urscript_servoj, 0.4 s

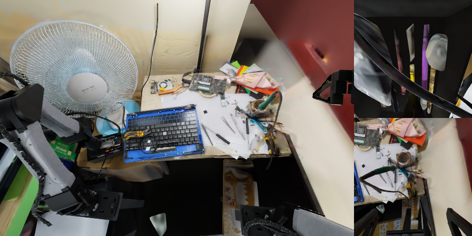R joints -14 77 99 -85 -5 -10, 272 -361 307, 47 -3 -88, -3 -100 1, 93. L joints 25 129 40 3 0 93, 238 422 -166, 5 3 -100, -92 -38 -6, 0. Camera 27 -15 590, 50 8 -86, 9 -100 -4
servoj([-0.2371, 1.3466, 1.7330, -1.4796, -0.0870, -0.1818]) # right
rq_move(0) # right
servoj([0.4369, 2.2522, 0.6895, 0.0518, 0.0006, 1.6231]) # left
rq_move(255) # left

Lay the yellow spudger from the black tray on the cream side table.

servoj([0.4330, 2.3089, 0.7324, 0.0467, -0.0004, 1.6105]) # left
